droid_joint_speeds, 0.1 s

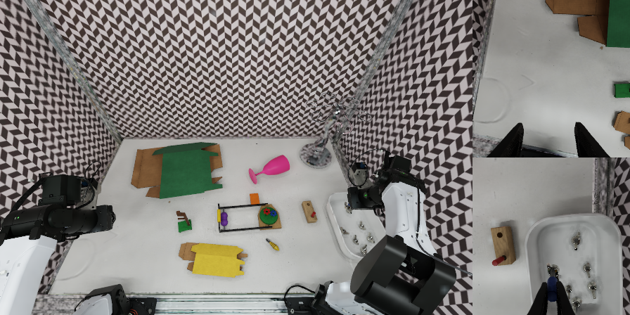R joints -32 86 72 -58 -11 -30, 295 -450 145, 34 0 -94, 0 -100 0, 11. L joints 11 57 63 -71 -1 -1, 212 350 197, 39 9 -92, 21 -98 0, 51. Camera -42 -53 797, 64 0 -77, 0 -100 -1

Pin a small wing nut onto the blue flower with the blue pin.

[-0.01, 0.01, -0.01, 0.01, 0.00, -0.01, 1.00, 0.00, 0.00, 0.00, 0.00, 0.00, 0.00, 0.45]
